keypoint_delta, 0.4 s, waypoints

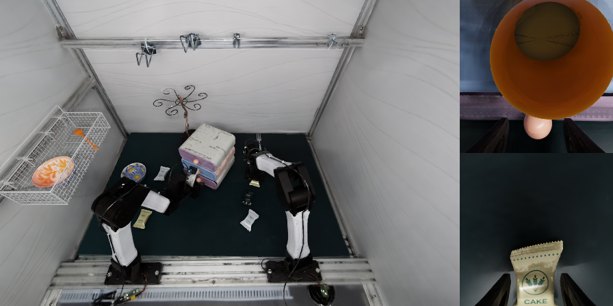R 137 868 546, 10 96 26, 97 -4 -24, 56. L -160 859 513, 40 52 75, 88 -1 -47, 55. Camera 892, 0 77 63, 100 0 0

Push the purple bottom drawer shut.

R499472500487498502496504503 L496492486507488504499488508
